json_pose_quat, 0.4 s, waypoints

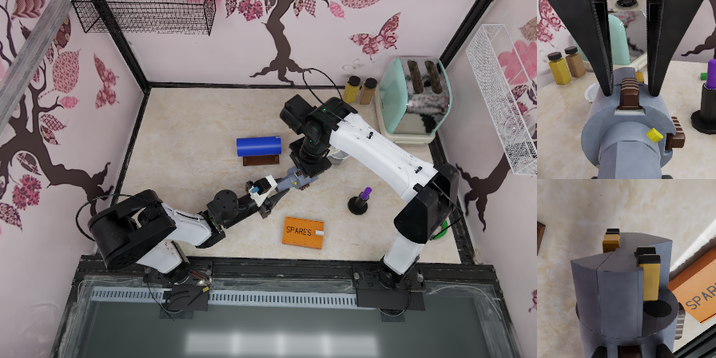R 252 -52 194, 6 11 -99, -84 -54 -11, 28. L 219 7 155, 56 -83 -7, -82 -55 -15, 34. Camera -130 20 875, 46 3 -89, 3 -100 -2
{"right": {"position": [0.252, -0.052, 0.194], "rotation": [0.065, -0.877, 0.476, -0.001], "gripper": 0.028}, "left": {"position": [0.219, 0.007, 0.155], "rotation": [0.274, 0.619, -0.388, 0.625], "gripper": 0.034}}

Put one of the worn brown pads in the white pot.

{"right": {"position": [0.249, -0.051, 0.195], "rotation": [0.080, -0.876, 0.476, -0.003], "gripper": 0.027}, "left": {"position": [0.219, 0.008, 0.156], "rotation": [0.272, 0.617, -0.387, 0.628], "gripper": 0.000}}
